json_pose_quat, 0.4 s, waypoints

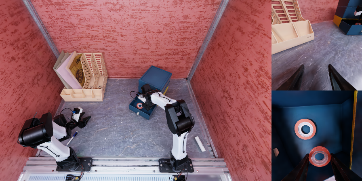R 401 -160 59, 32 0 -95, 73 -63 25, 51. L 314 307 54, 79 -50 -36, -53 -85 2, 59. Camera -124 -67 881, 64 1 -77, 1 -100 0
{"right": {"position": [0.401, -0.160, 0.059], "rotation": [0.072, 0.892, 0.422, 0.148], "gripper": 0.051}, "left": {"position": [0.314, 0.307, 0.054], "rotation": [0.162, 0.793, -0.222, 0.544], "gripper": 0.059}}

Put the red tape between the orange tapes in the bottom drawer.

{"right": {"position": [0.398, -0.158, 0.040], "rotation": [0.066, 0.892, 0.428, 0.129], "gripper": 0.040}, "left": {"position": [0.314, 0.307, 0.053], "gripper": 0.060}}
